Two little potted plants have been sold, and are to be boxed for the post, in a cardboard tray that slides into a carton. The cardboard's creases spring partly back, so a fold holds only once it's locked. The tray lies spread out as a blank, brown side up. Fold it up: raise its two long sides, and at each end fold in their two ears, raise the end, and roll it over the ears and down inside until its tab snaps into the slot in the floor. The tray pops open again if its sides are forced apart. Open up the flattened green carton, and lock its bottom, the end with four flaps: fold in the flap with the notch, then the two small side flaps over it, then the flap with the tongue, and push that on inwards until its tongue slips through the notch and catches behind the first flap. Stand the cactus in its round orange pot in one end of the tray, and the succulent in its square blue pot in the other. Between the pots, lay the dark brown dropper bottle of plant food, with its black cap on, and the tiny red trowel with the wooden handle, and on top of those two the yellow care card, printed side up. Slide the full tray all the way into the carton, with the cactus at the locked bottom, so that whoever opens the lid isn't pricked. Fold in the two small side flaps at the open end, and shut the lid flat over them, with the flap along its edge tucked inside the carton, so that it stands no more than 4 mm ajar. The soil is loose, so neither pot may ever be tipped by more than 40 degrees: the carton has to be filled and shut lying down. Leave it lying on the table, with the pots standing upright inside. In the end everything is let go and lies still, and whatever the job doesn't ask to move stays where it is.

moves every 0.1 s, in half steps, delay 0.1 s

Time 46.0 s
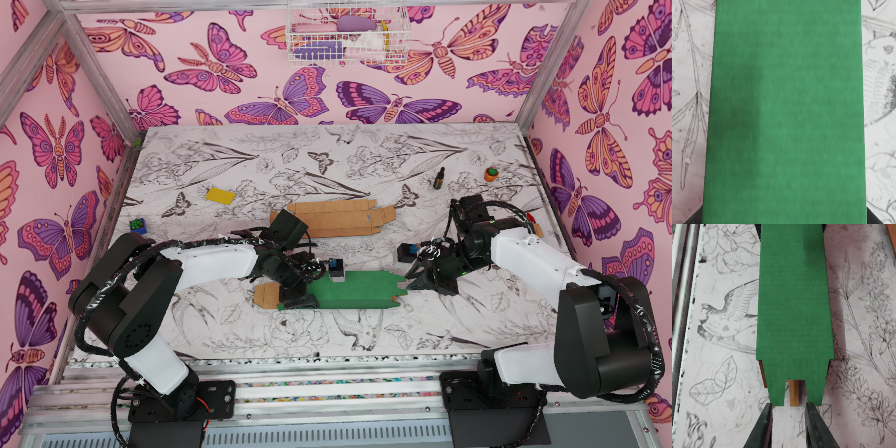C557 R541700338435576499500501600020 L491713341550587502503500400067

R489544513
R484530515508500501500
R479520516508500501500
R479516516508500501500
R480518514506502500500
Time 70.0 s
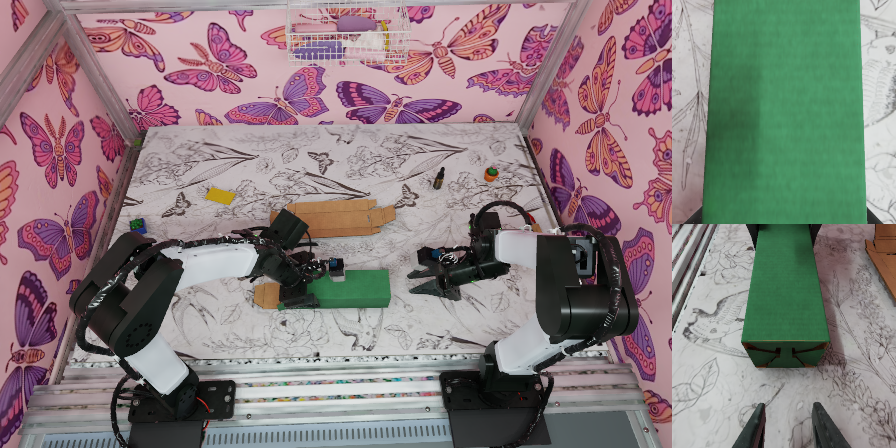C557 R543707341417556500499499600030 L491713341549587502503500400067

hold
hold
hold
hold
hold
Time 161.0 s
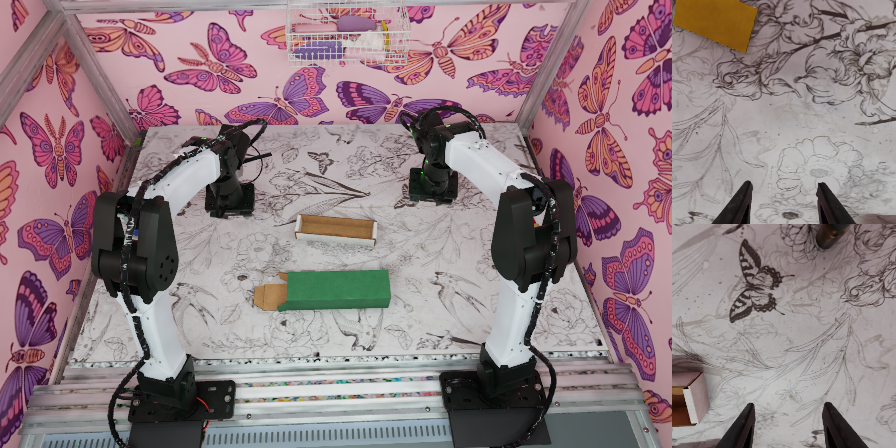C557 R554694387505598519599498486044 L444701383495599512600504507044

R563458525512494502500 L421478484505496498500
R548460521511494504500 L438480489
R549460528514494503500 L438478490504498499500
R550460537516492503500 L434480487504498499500
R560458547518492502500 L423480483504496499500
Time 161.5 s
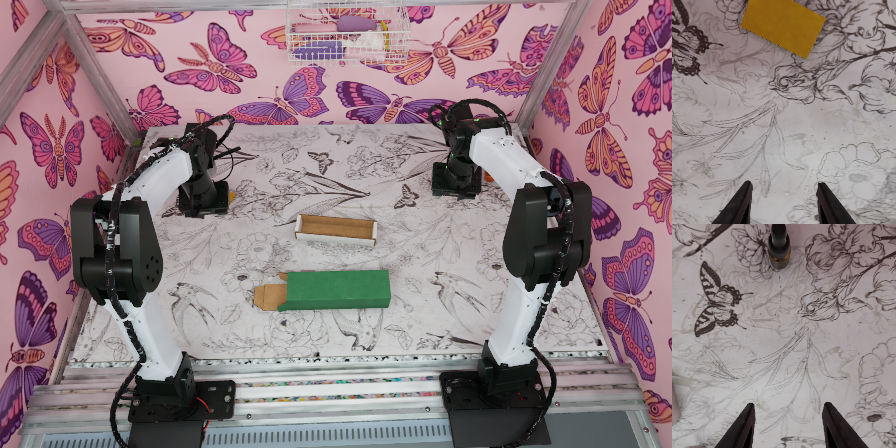C557 R567692390505598520599498486044 L429699383495599513599503514044

R546460544516494502500 L438480484
R546470550516494502506 L438478484504498499507
R544484554514494503506 L435478485504498499507
R554494564512494502500 L424478486505496498500
R543498552510494501500 L441478487504496499500
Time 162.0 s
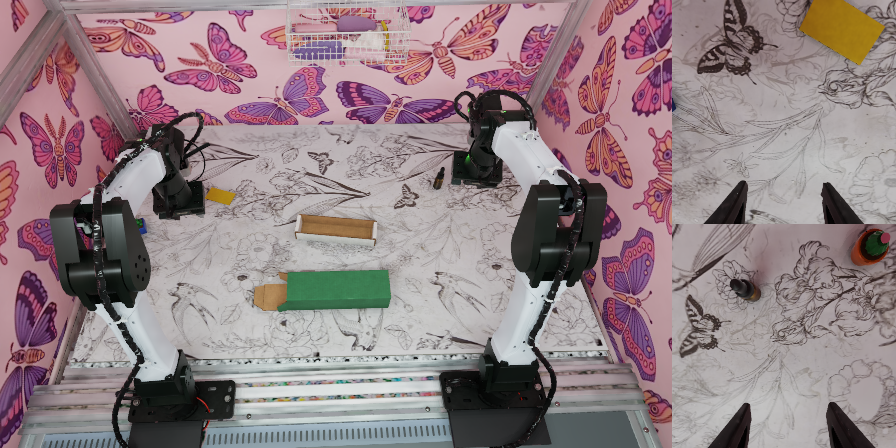C557 R579688396505596526599499486049 L415698381495599513598503520050

R545500552510494501505 L441476487506498500500
R544496554510492501505 L439472491507498498500
R554496568515494501500 L426470493507496498500
R543496553512494502500 L439470493506498500500
R546500550510496501500 L441474494504498499508
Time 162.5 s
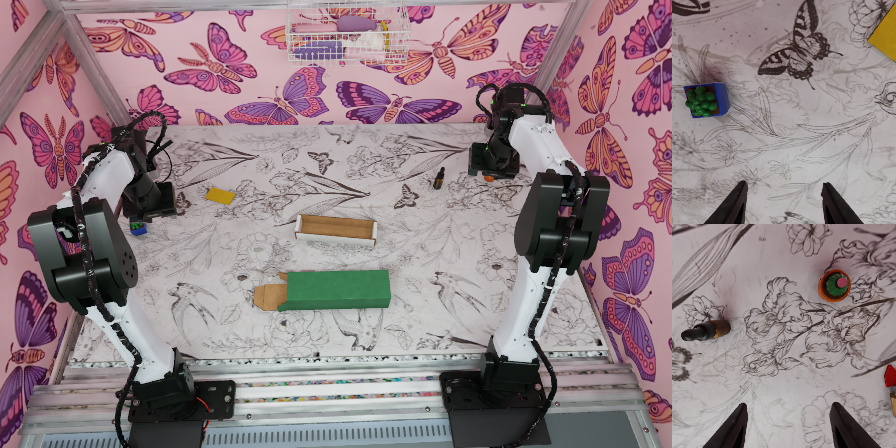C557 R591690405505595529599499485054 L399697380494599515596502528050

R546498557510494501500 L442484490503498499508
R550498562513494500500 L435486492501498496500
R540502548510494501500 L442494490501498498500
R528512540508494501508 L460510494499498497505
R516514540510494501508 L479520499497500497505
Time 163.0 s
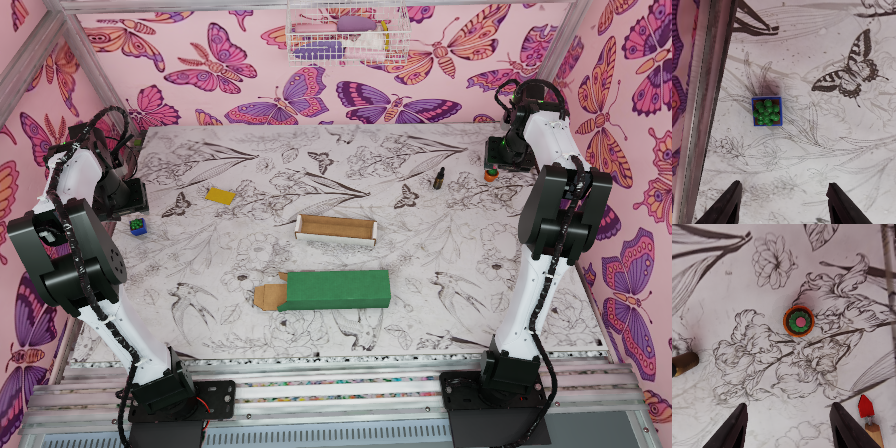C557 R602693412506595532599499485055 L385694379492598517594502533059

R511516542510494501505 L487524506
R507514541510496501500 L486520510501502496500
R507508539510496501500 L484514509
R509504535512496502500 L484508509504500499500
R509500535512496502500 L485506512
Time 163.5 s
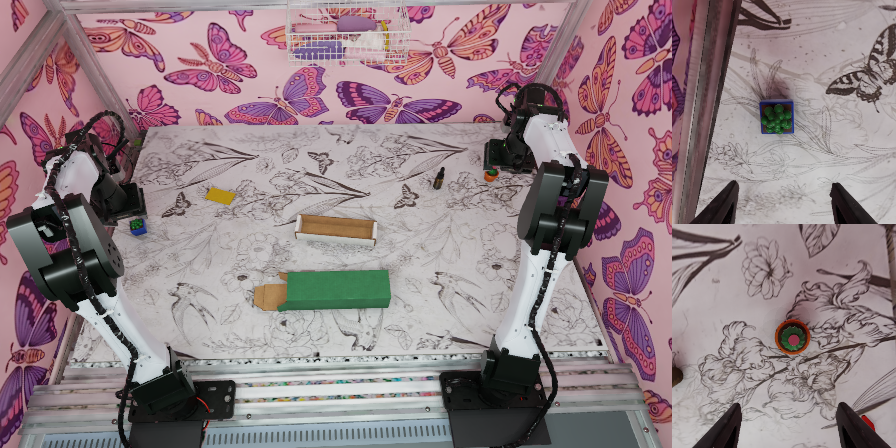C557 R604698415506594533599499486062 L383699379494599515594501534062

R508502532510496501500 L488508510504500499500
R506506532510498501500 L486508510
R504506529508496501500 L487508506
R503500527508496501500 L492504506
R503496522508498501500 L496500505
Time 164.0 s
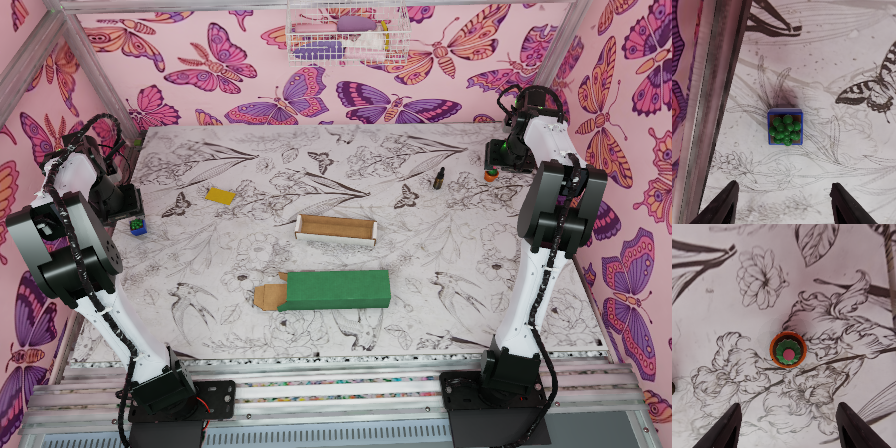C557 R605700417506594534599499486062 L380701380493599515593501536062

R501492522508498501500 L499498504
R499490521508498501500 L499498504
R500490519508498503500 L499498504
R500492519508498503500 L499498504
R500492517506498502500
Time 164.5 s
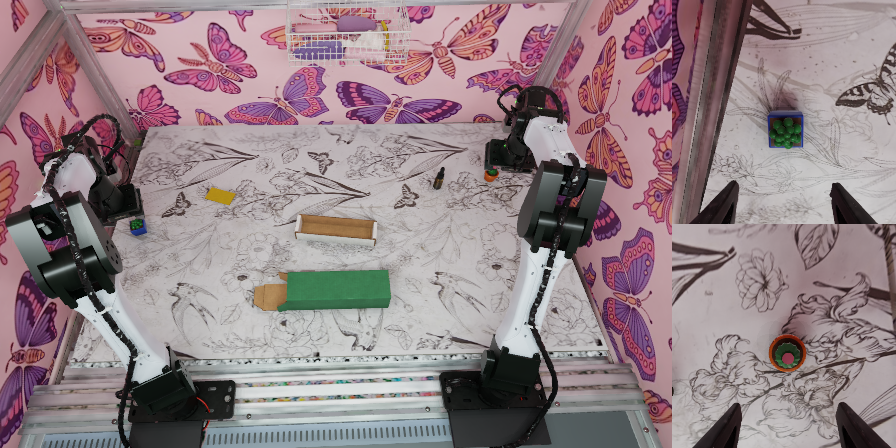C557 R605700418506593536599499486062 L380701381494599516594500535062

R500496513
R498500506
hold
hold
hold
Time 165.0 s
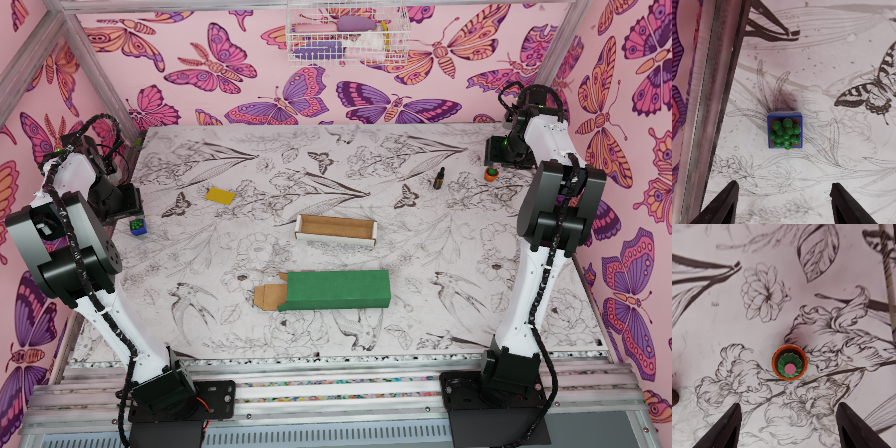C557 R605699420505592538599500487062 L380701381494598516594500534062

R501518509 L497516508500496500500
R504534518 L494532517
R507546528 L492546523500494500500
R507546528 L491546524500494500500
R506528524 L493530521502494501500
R504518514 L495522515503494503500
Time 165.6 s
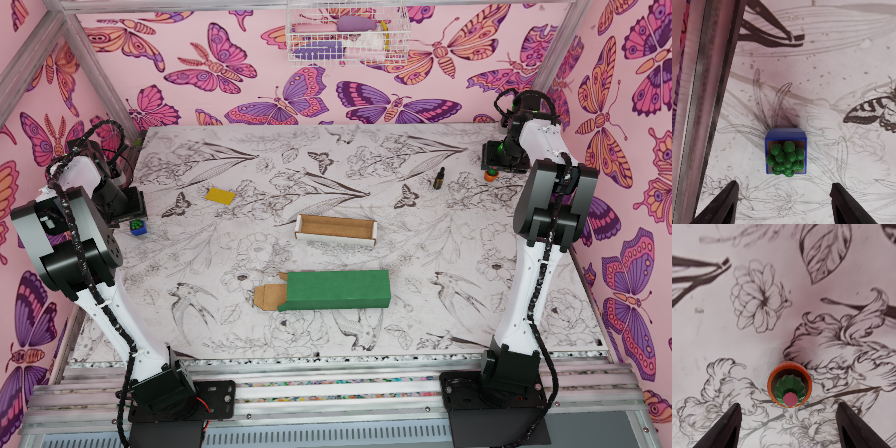C557 R606707423504593536599501487062 L379708384495599515594500535062

R503512510 L497520509
R502514507 L501522504
R502518501 L503524497
R500526494 L505530491
R499530491 L506532489494498498500
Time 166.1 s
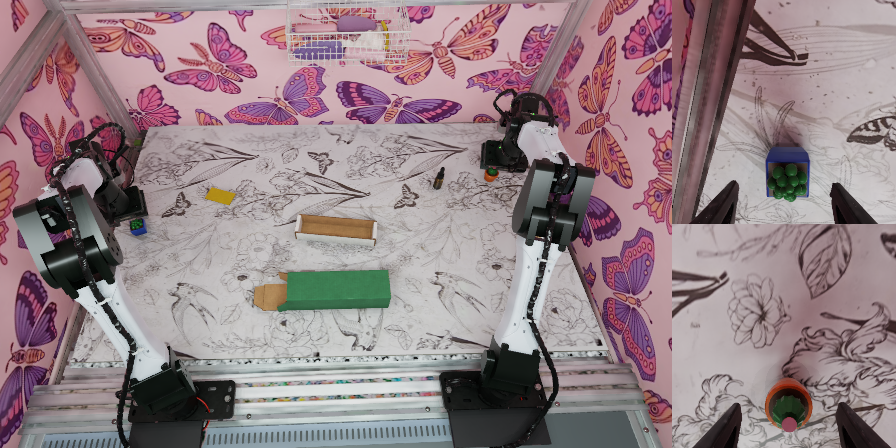C557 R607708426505592539599500487062 L378710386493598519593500536062

R499534491 L507534487494498498500
R498534493 L508536488494498498500
R498530493 L508532488494498498500
R499524491 L508526488
R499518491 L508520488
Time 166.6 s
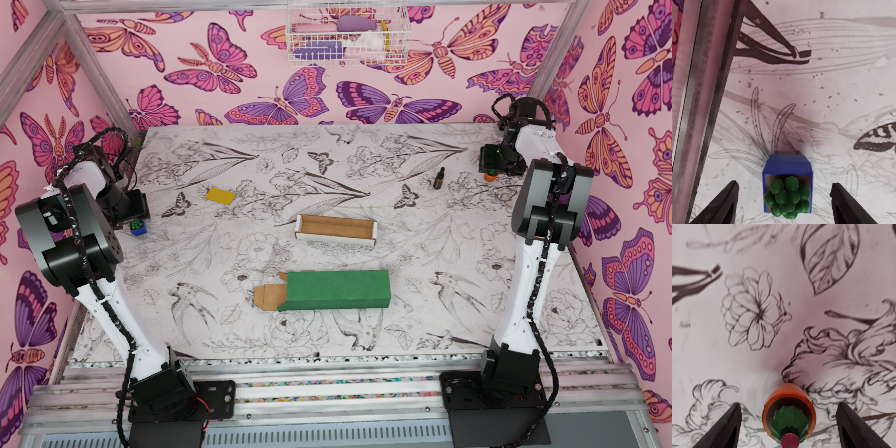C557 R607712426505592539599500487062 L378713386493598518593500537062

R499514491 L509516486
R499514491 L509516486
R499514491 L509516486
R499512491 L506512489
R500508494 L505506493
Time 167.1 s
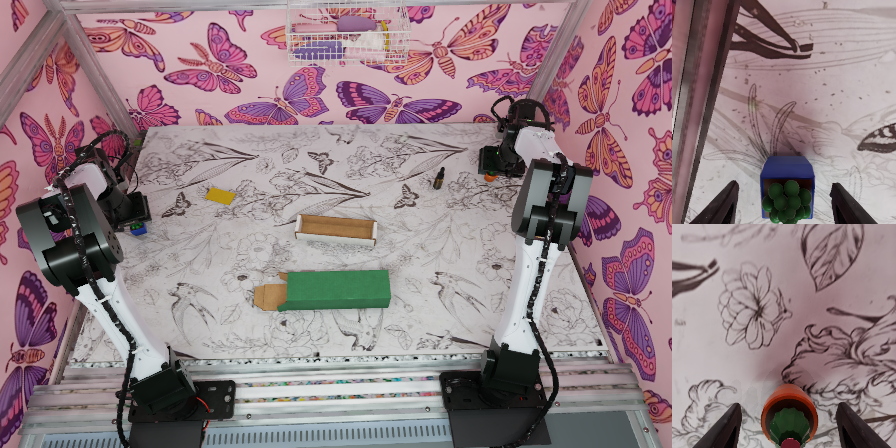C557 R607713426505592538599500487062 L378714386494598517593499537062

R499504496 L501504496
L501502496
hold
hold
R500498500500500500466 L500500500500500500464
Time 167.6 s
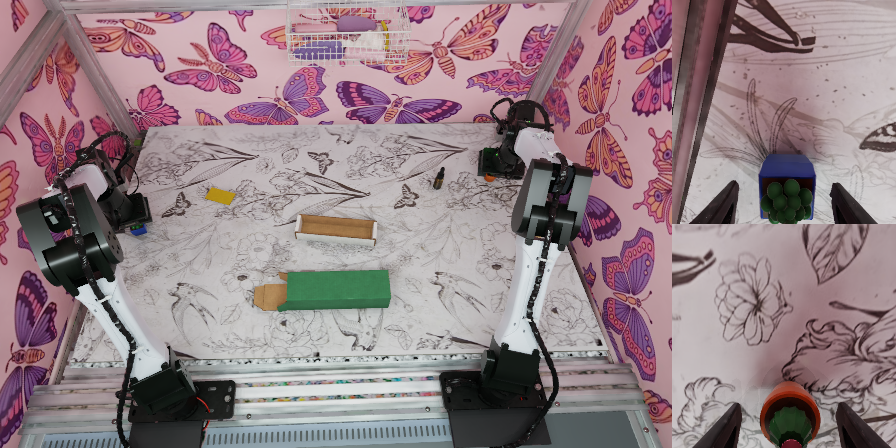C557 R606714425504593537599500487062 L378715385494598517593499538062

R500498500500500500466 L500500500500500500464
R500498500500500500481 L500500500500500500481
R500498500500500500493 L500500500500500500493
R500498500500500500493 L500500500500500500493
R500498500500500500493 L500500500500500500493
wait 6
R501456485 L500456500
R501412468 L500412500
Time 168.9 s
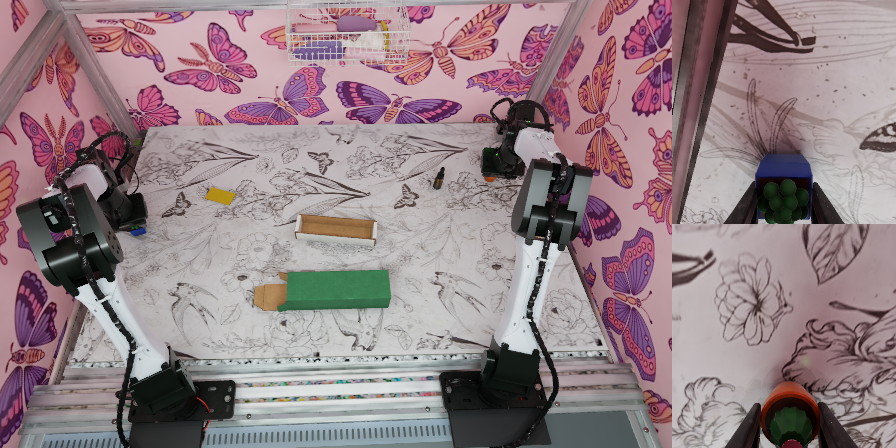C557 R606714425504593537599500487035 L378715385494598516593499538034

R496372452 L511372500500504500490
R493336442 L520344503503508503490
R493360459507498498490 L523374495503508503504
R476394455507498498490 L550404490503510503500
R460430445 L570434487502512501490
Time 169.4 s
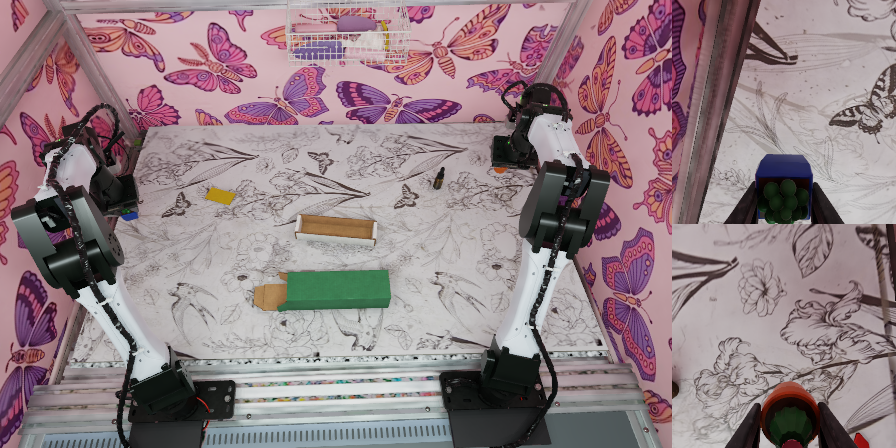C557 R606696418505593538599500487035 L380699386494598516593499536034

R447446434497498501504 L585446488500512500490
R433450438 L593456491502512501504
R424456445507500498490 L590462492504510501500
R420470444507500498490 L587470493505508504500
R446472466510502497490 L556470497505504504490
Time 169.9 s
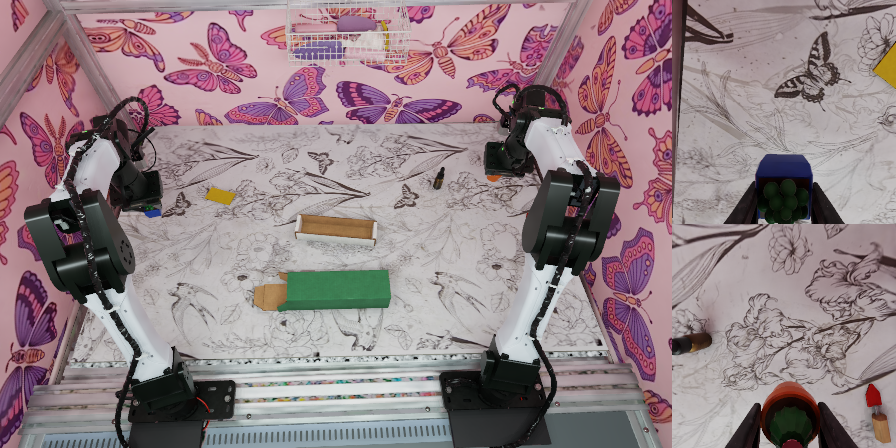C557 R596691405502594534599501490035 L397695385498599514596498527034

R454474475511506498504 L555470501507504505490
R450476474512506496500 L559470502509504505504
R436482458511506498490 L574472501509506505500
R448476473511504498490 L561468503509504503490
R449474476513506498490 L559468506512504502490
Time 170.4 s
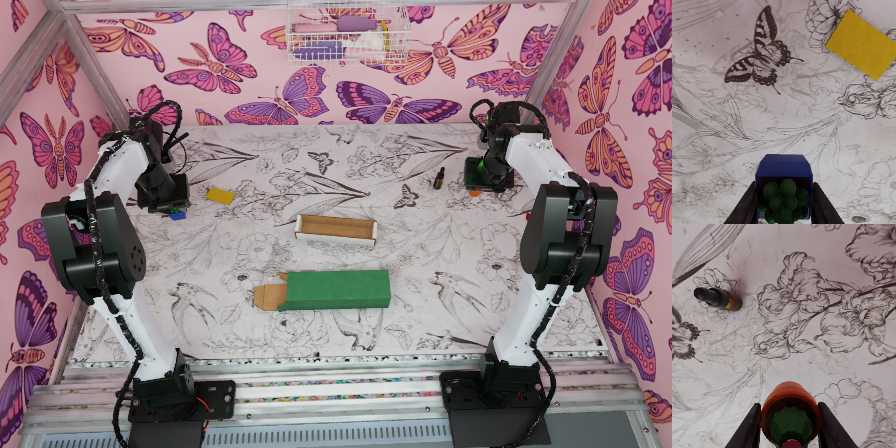C557 R583693395502595532600501491035 L412696384498599512598499521034

R450476474514508496504 L560470504512502502504
R441484458511508498500 L571472502511504504500
R449480471511506498490 L560470504509506503500
R452478474513506498490 L562470505510506501490
R453482472511508498490 L560470504510504501490
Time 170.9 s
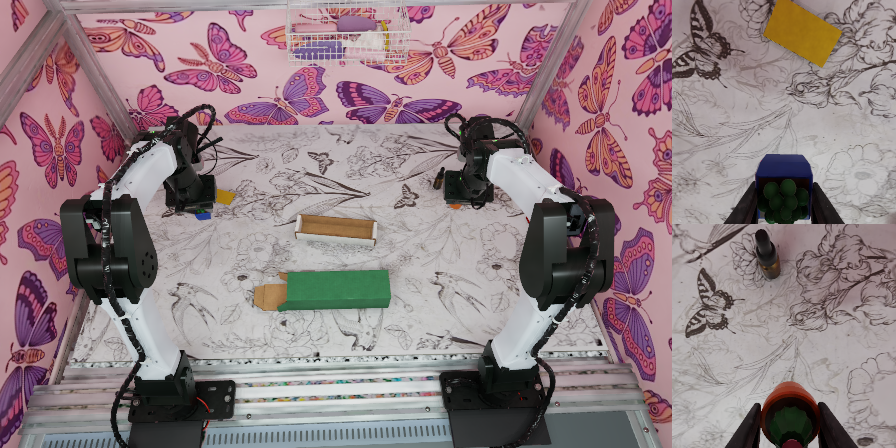C557 R571693388502594533600501492035 L426696384499599513599499516034

R441488458510508497504 L573472505510504501504
R451484470511506500500 L558472504510504501500
R454482469511508500490 L560474504510504501500
R452484468511508498490 L560476504510504501490
R443488458511508498490 L572476507509506503490
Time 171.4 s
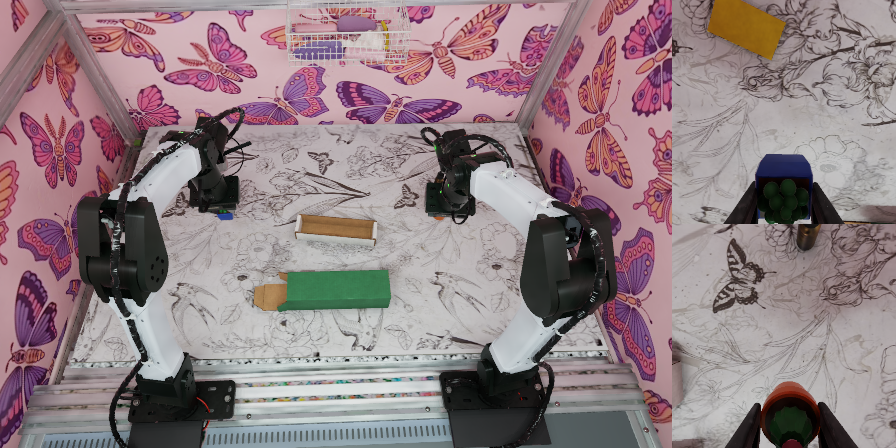C557 R561694380502594533600501492035 L438696384500599514599499512034

R450486467511506500504 L559476506508504501504
R479482486511510500500 L562478510508504501500
R503480503511512500490 L566482513508504501500
R511480506511510498490 L578486513506506502490
R509480505510506497490 L590488509506508502490
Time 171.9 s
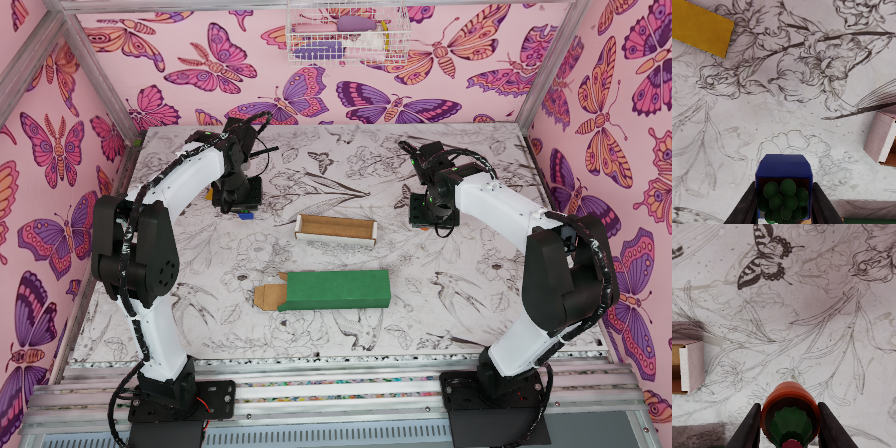C557 R552695375502594534600501492035 L452695383501599516600498507034

R507480505509506499504 L591488507504508501504
R505482504509504499500 L585488505504506501500
R503490503506504500490 L583488506504506501490
L580490503503506503490
L573490503503506503490
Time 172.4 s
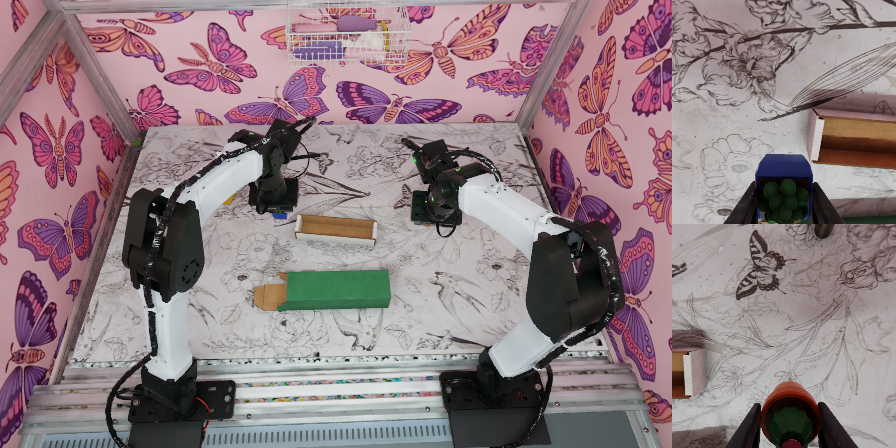C557 R554692375504592538599501489035 L471696384503599516600497499034

R500502500498500499504 L554488502503504503504
L537498503
R500502500498498499490 L524504504503502503490
L520510505
L521508507
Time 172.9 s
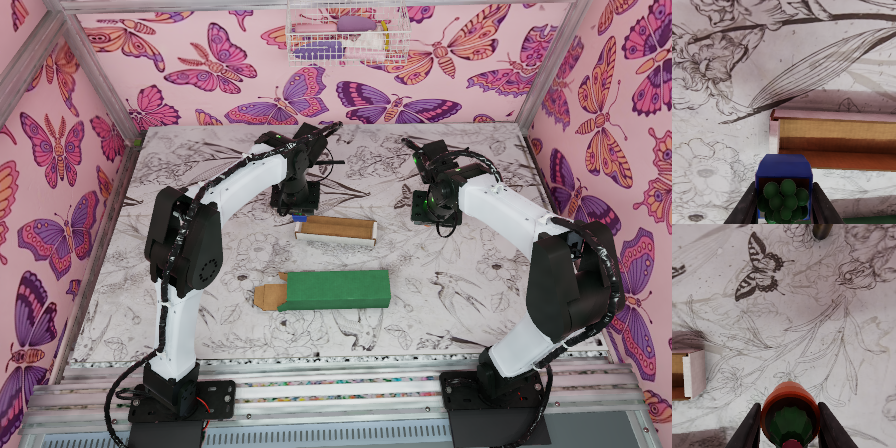C557 R554692375504592538599501489035 L481699383503599515600498495034

R498502499498498499504 L520504509506504500504
L520502509506504500500
R498502499498500499490 L517502510506504500490
L518506509506504502490
L519506507506504502490
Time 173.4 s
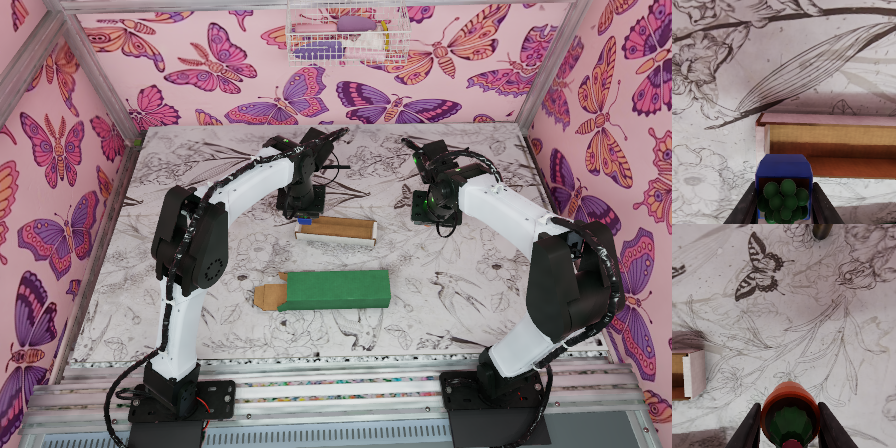C557 R554692375504592538599501489035 L484701383503599515600498494034

R500502500500500500504 L514502507506502502504
L510496508
R499500502500500500490 L506494508504500501490
L504492508
L504492508
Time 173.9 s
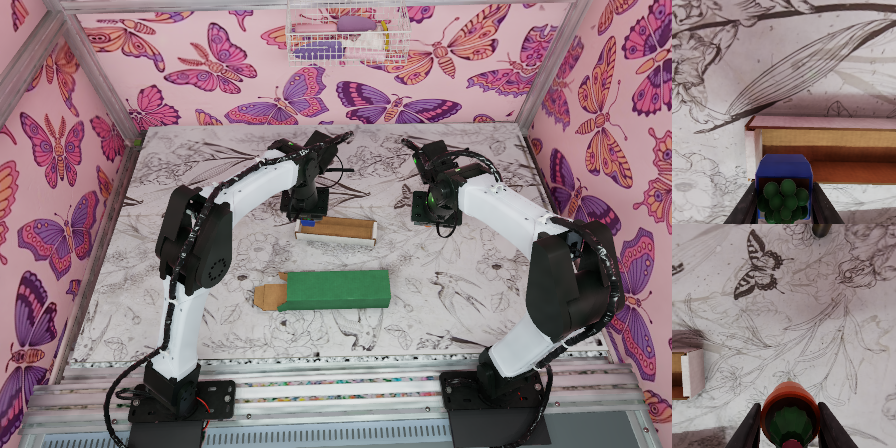C557 R554693375504592538599500489035 L486703383503599515600498493034

R499498502500500500504 L504490508506502502504
L504488508
R499498502500500500490 L504490506504502499490
L503492503
L502494501
